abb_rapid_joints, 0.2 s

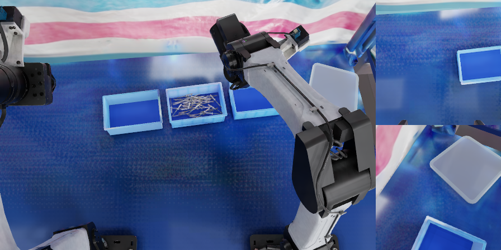R joints 21 107 84 -58 46 77, 393 -205 146, 36 -63 -69, -87 -50 1, 51. L joints 13 77 98 -83 6 11, 281 276 311, 47 1 -88, 0 -100 -1, 51. Camera 1 1 851, 35 1 -94, 0 -100 -1
T_ROB_R: MoveAbsJ [21.5,107.4,83.6,-58.0,45.7,77.4], vmax, fine, tool0;
T_ROB_R: g_MoveTo 51.3;
T_ROB_L: MoveAbsJ [12.9,77.4,97.8,-82.8,5.7,11.1], vmax, fine, tool0;
T_ROB_L: g_MoveTo 51.5;

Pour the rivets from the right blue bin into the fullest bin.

Stop;
